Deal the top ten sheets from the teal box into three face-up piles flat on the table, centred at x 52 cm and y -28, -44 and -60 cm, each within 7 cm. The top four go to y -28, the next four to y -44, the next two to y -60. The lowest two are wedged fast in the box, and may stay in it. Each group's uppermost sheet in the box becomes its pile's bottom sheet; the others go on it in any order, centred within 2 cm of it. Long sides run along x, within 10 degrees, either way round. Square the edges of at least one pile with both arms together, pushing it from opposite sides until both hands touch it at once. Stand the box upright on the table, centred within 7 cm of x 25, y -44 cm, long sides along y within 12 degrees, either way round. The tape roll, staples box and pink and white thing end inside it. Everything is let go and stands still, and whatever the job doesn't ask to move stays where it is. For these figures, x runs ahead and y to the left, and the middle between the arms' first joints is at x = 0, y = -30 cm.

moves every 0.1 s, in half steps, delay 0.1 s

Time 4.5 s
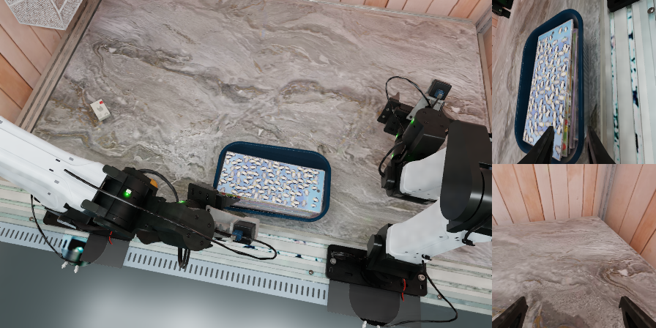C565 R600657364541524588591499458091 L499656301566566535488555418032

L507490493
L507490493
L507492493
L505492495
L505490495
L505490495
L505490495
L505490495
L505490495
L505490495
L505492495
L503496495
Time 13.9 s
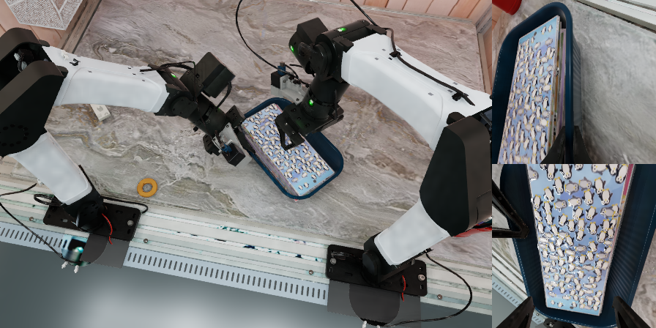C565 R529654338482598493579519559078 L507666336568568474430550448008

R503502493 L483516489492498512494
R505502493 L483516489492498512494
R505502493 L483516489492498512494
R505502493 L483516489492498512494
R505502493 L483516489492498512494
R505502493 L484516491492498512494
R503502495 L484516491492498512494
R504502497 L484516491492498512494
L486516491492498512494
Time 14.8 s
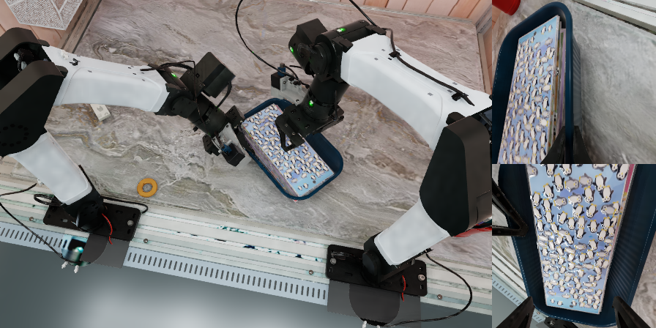C565 R530654337482598492579519558078 L507666335568568474430550449008

L486516491492498512494
L486516491492498512494
R504512509497498496500 L486516491492498510494
R506524517496496493500 L486516491492498510494
R506522519496496493500 L486516491494498509494
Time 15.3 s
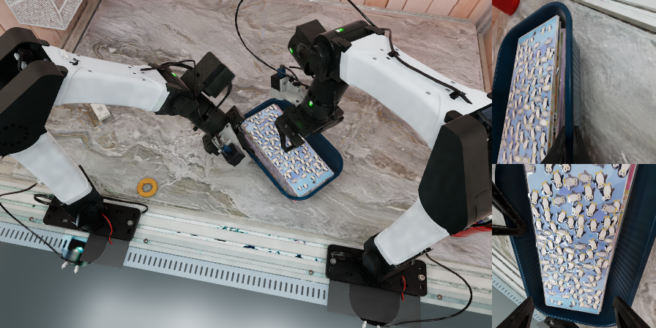C565 R530656337484598489579520558078 L507666335568569473430549449008

R504518518501496496500 L486516491492498510494
R502512518505496497500 L486516491492498510494
R502512518508496498500 L486516491492498510494
R504516518506496499500 L487516488492498510494
R503516514 L487516488494498509494
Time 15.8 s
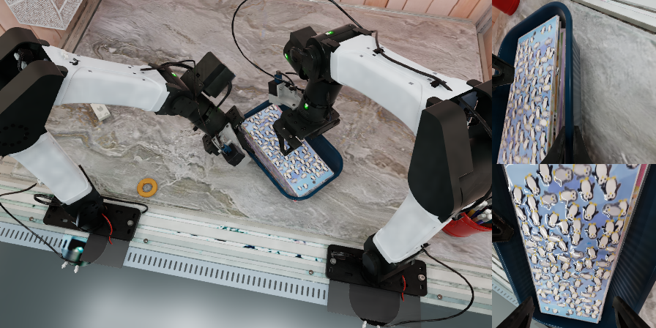C565 R530660337486598486579520558078 L507666335568569473430549449008

R502516512 L486516491494498509494
R502516512 L486516491494498509494
R502518512 L486516491494498509494
R502514512 L486516491494498509494
R502508512 L486516491494498509494
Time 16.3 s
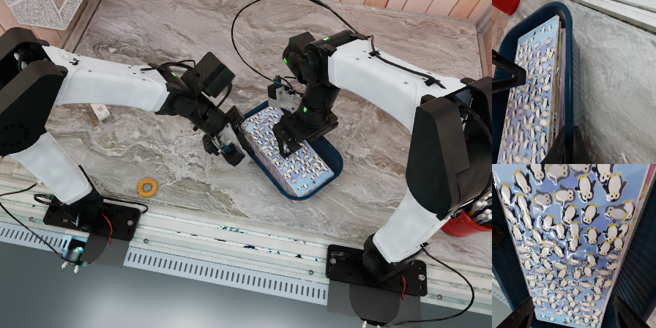C565 R530663337486598486579520559078 L507666335568569473430549449008

R502504512506498499500 L486516491494498509494
R502502512 L486516491494498509494
R502502512 L486516491494498509494
R502502512 L486516493494498509494
R502502510 L486516493494498509494
R502500512 L486516491494498509494
R502500512 L486516491494498509494
R504500511 L486516491494498509494
R502500512 L486516493494498509494
R502500510 L486516491494498509494
R502500512 L486516491494498509494
R502500512 L486516491494498509494
R504500511 L486516493494498509494
R502500512 L486516493494498509494
R502500512 L486516491494498509494
R502500512 L486516491494498509494
R502500512 L486516491494498509494
R502500512 L486516493494498509494
R502500510 L486516493494498509494
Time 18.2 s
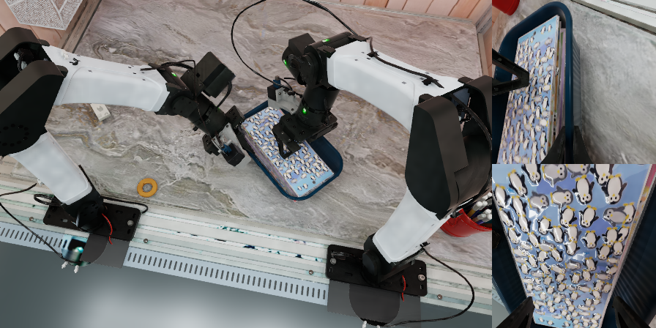C565 R530664338486598486579519559078 L507666335568569473430549449008

R502498508 L486516491494498509494
R501498506 L486516491494498509494
R501498504 L486516491494498509494
R501498504 L486516493494498509494
R501498504 L486516491494498509494
R501496504 L486516491494498509494
R501496504 L486516491494498509494
R501496504 L486516493494498509494
R501496504 L486516493494498509494
R501496504 L486516491494498509494
R500496502 L486516491494498509494
R500496502 L486516491494498509494
R500496502 L486516493494498509494
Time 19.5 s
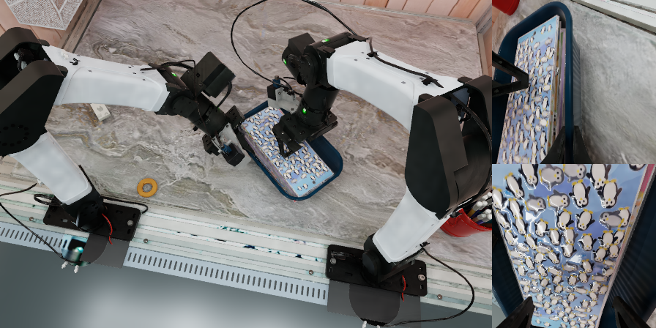C565 R530664338487598488578518560078 L507666335567569473430549449008

R500496502 L486516491494498509494
R500496502 L486516491494498509494
R500496502 L486516491494498509494
R500496502 L486516493494498509494
R498496502 L486516493494498509494
L486516491494498509494
L486516491494498509494
L486516491494498509494
L486516493494498509494
R495498497500498500500 L486516493494498509494
R488500492500496500500 L486516491494498509494
R486500491500494500500 L488516490494498509494
R483500489500492500500 L486516491494498509494
R481500486500492500500 L486516493494496509494
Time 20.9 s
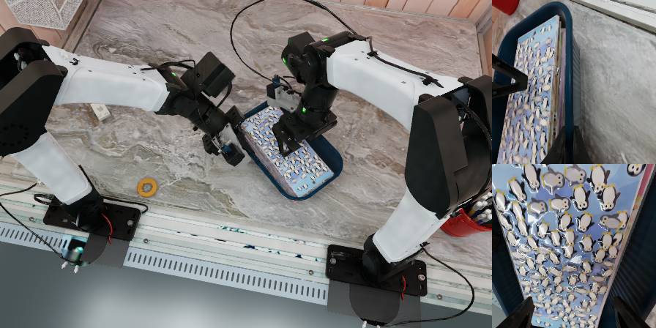C565 R530664339487598488578518560078 L507666335567569473430549449008

R481500486500492500500 L486516493494496509494
R485500489500494500500 L486516493494498509494
R493500493 L486516493494498509494
R495500495 L486516493494498509494
R495500495 L488516490494498509494
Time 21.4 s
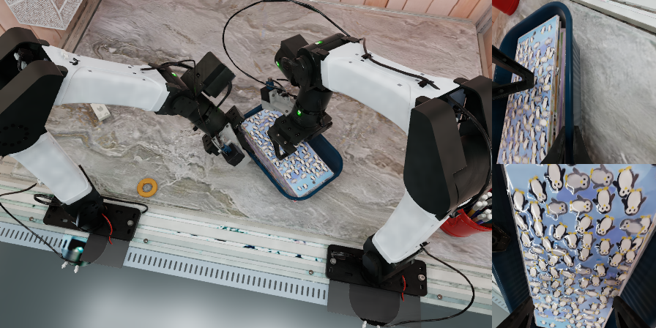C565 R527664337487598488576518563078 L507666335567569473429549449008

R495500495 L488516490494498509494
R495500495 L486516491494498509494
R495500495 L486516493494496509494
R497500496 L486516493494496509494
L486516493494498509494
L486516493494498509494
L486516493494498509494
R506498501500506500500 L486516491494498509494
R513496505500514500500 L488516490494498509494
R518492509500512500500 L488516490494498509494
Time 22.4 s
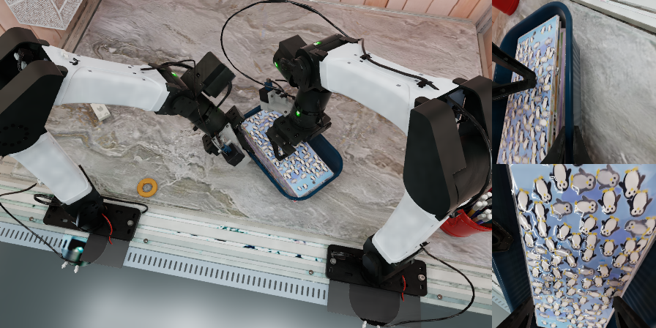C565 R527664337487598488575518563078 L507666335567569473429549449008

R520490510500510500500 L486516493494496509494
R521488512500506500500 L486516493494496509494
R518486510 L486516493494498509494
R512494508 L486516493494496509494
R509504502 L486516493494498509494
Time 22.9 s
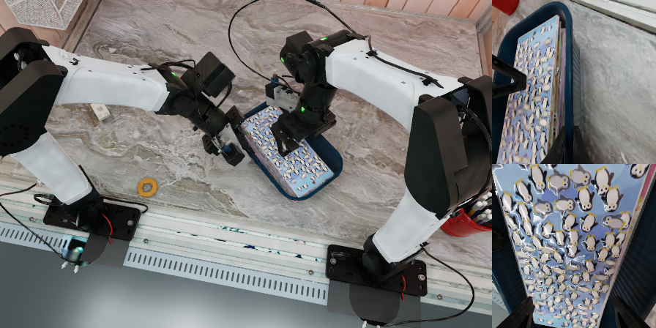C565 R529663339487598488578518560078 L507666335567569473429549449008

R506512499 L486516493494498509494
R506512499 L486516493494496509494
R506510499 L488516490494498509494
R506508499 L488516490494498509494
R506508499 L486516493494496509494
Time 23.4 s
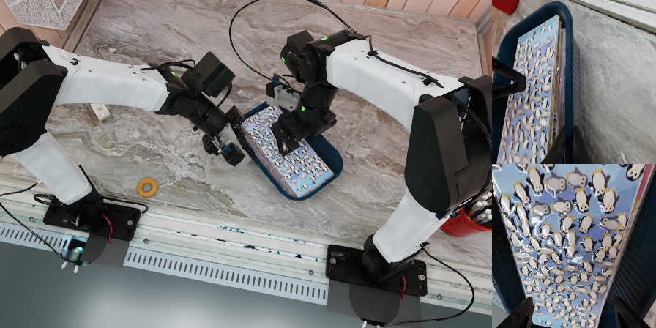C565 R529663339487598488578518560078 L507666335567569473429549449008

R506508499 L486516493494496509494
R506508499 L486516493494496509494
R506508499 L486516493494498509494
R506506499 L486516493494496509494
R504504499 L486516493494496509494
L486516493494498509494
L486516493494496509494
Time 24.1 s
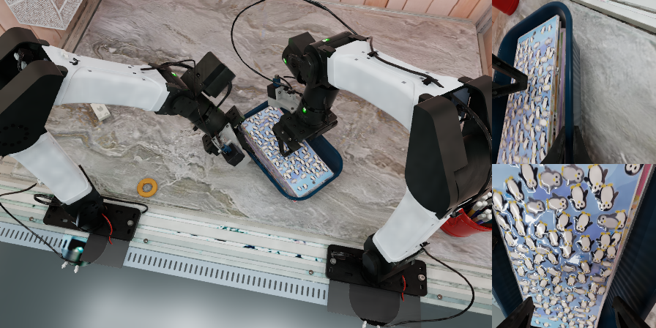C565 R530664339487598488578518560078 L507666335567569473429549449008

L486516493494498509494
R500502500 L488516490494498509494
L486516493494498509494
L486516493494498509494
L486516493494496509494
L488516490494498509494
L488516492494498509494
L486516493494496509494
L486516493494496509494
L486516493494496509494
R495500495 L486516493494498509494
R488500492500496500500 L486516493494496509494
R486500491 L486516493494496509494
R483500489500494500500 L488516492494498509494
R481500486500492500500 L486516493494496509494
R479500486500492500500 L486516493494496509494
R485500489500494500500 L486516493494496509494
R491498494 L486516493494496509494
R493498495 L486516493494496509494
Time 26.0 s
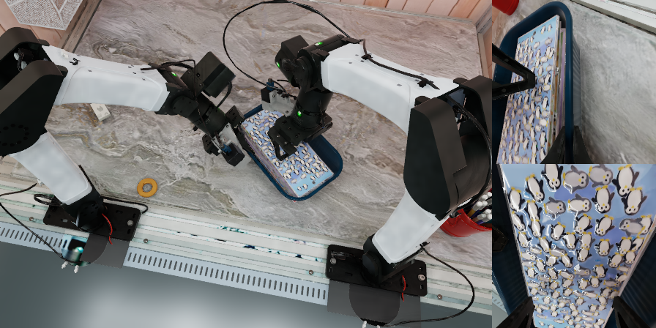C565 R528664337487598488576518563078 L507666335567569473429549449008

R493498495 L486516493494496509494
R493498495 L486516493494496509494
R493498495 L486516493494496509494
R493498495 L486516493494496509494
R495498497 L486516493494496509494
L486516493494496509494
L486516493494496509494
L486516493494496509494
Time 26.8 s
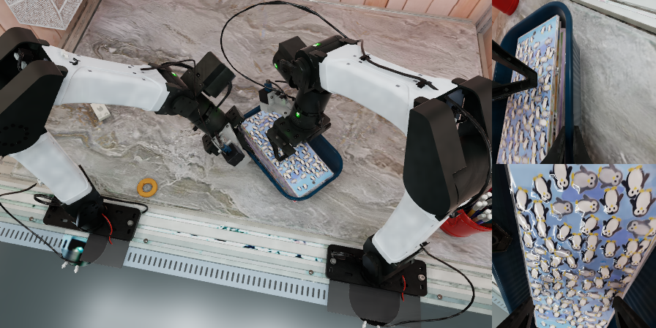C565 R527664337487598487575518564078 L507666335567569473429549449008

R505498503500508500500 L486516493494496509494
R511496506500514500500 L486516493494496509494
R517492511500512500500 L486516493494496509494
R519490512500510500500 L486516493494496509494
R521486514500506500500 L486516493494496509494
R519484512 L486516493494496509494
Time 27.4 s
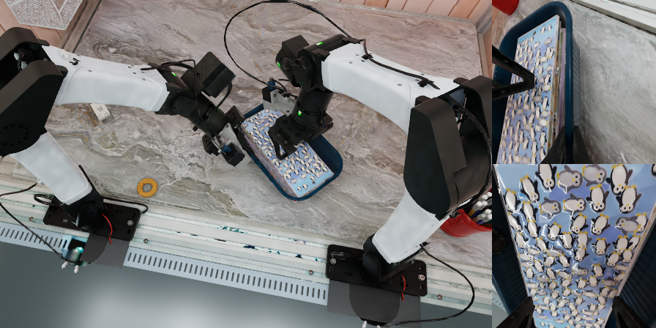C565 R529664338487598488578518560078 L507666335567569473429549449008

R512490510 L486516493494496509494
R506498509 L486516493494496509494
R503506505 L486516493494496509494
R503506505 L486516493494496509494
R503504505 L486516493494496509494
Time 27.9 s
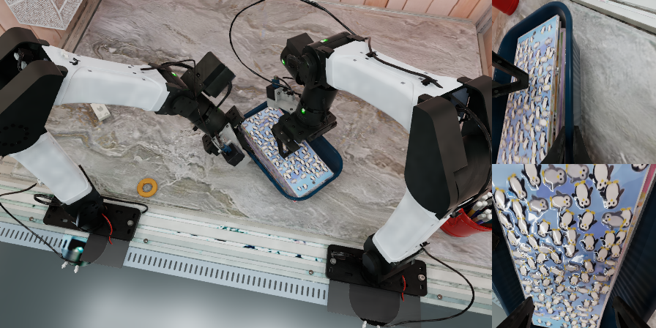C565 R530664338487598488578518560078 L507666335567569473429549449008

R505504505 L486516493494496509494
R505504503 L486516493494496509494
R505504503 L486516493494496509494
R505504503 L486516493494496509494
R505504503 L486516493494496509494
R505504503 L486516493494496509494
R505502503 L486516493494496509494
R504502501 L486516493494496509494
L486516493494496509494
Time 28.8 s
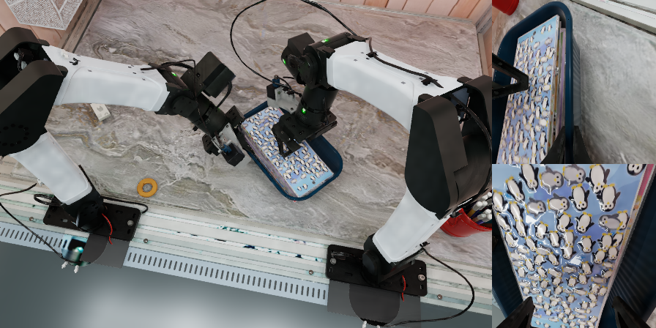C565 R530664339487598488578518560078 L507666335567569473429549449008

R502504500 L486516493494496509494
R500504500 L486516493494496509494
L486516493494496509494
L486516493494496509494
L486516493494498509494
L486516493494496509494
L488516492494498509494
L488516492494498509494
L486516493494496509494
L486516493494496509494
L486516493494496509494
R495500497 L486516493494496509494
R491500494500496500500 L486516493494496509494
R488500492 L486516493494496509494
R486500491500494500500 L486516493494496509494
R481500488500492500500 L486516493494496509494
R481500486500492500500 L486516493494496509494
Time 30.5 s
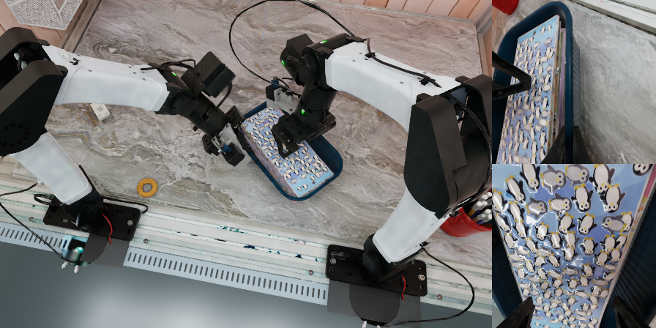C565 R529664338487598488577518561078 L507666335567569473429549449008

R485500489500494500500 L486516493494496509494
R491500494 L486516493494496509494
R491498494 L486516493494498509494
R491498494 L488516492494498509494
R491498494 L488516492494496509494
R491498494 L488516492494498509494
R491498494 L486516493494496509494
R491498494 L486516493494496509494
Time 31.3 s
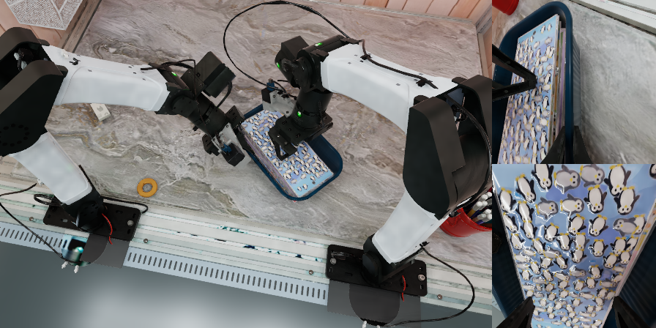C565 R528665337489599488576516563078 L507666335567569473429549449007

R493498493 L486516493494496509494
R495498497 L488516492494496509494
L488516492494496509494
L488516492494496509494
L486516493494496509494
R505498503 L486516493494496509494
R511498506498506502500 L486516493494496509494
R509498506 L488516492494496509494
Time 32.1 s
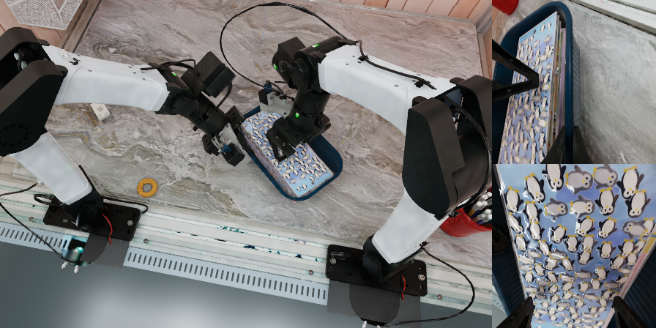C565 R527665337488598488575517564078 L507666335567569473429549449007

R514498507500506500500 L488516492494496509494
R517500511500508500500 L486516493494496509494
R516500509500506500500 L488516492494496509494
R514500507 L488516492494496509494
R509500504 L488516492494496509494
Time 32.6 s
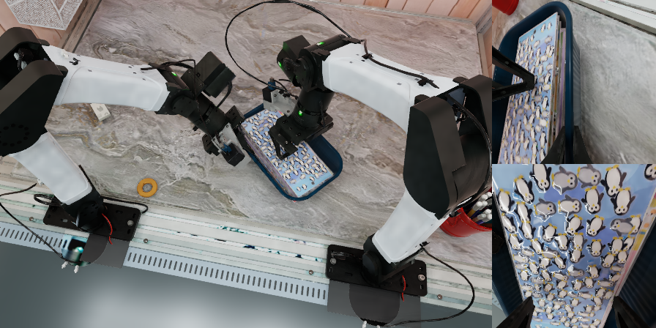C565 R528665338487598488577518562078 L507666335567569473429549449007

R507500503 L486516493494496509494
R507500503 L486516493494496509494
R507500503 L488516492494496509494
R504500501 L488516492494496509494
L488516492494496509494
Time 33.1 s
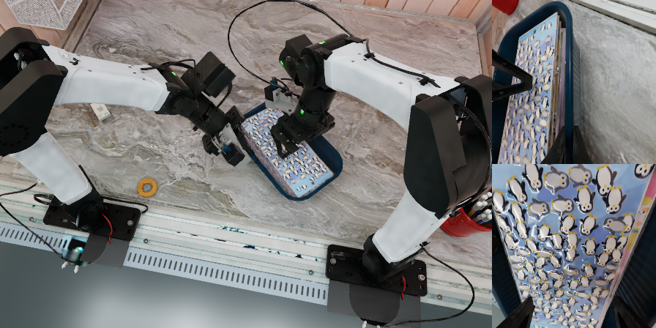C565 R529665338487598488577518561078 L507666335567569473429549449007

L486516493494496509494
L486516493494496509494
R502502500 L488516492494496509494
R502504500 L488516492494496509494
L486516493494496509494
L488516492494496509494
L488516492494496509494
L488516492494496509494
